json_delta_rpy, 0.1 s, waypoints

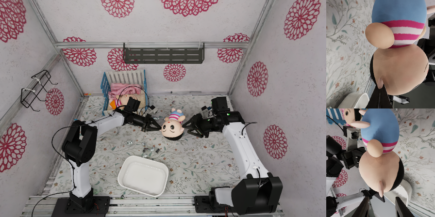R 279 -174 250, 27 71 -65, -22 -61 -76, 40. L 331 -37 173, -25 -93 -27, -15 -24 96, 2. Camera -129 -67 889, 64 1 -77, 0 -100 -2

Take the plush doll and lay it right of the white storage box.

{"right": {"position": {"x": 4.0, "y": 8.0, "z": -6.0}, "rotation": {"roll": 0.0, "pitch": -1.5, "yaw": -0.3}, "grip": 0.42}, "left": {"position": {"x": 0.3, "y": -0.2, "z": -0.8}, "rotation": {"roll": -0.1, "pitch": -0.3, "yaw": -0.1}, "grip": 0.00}}
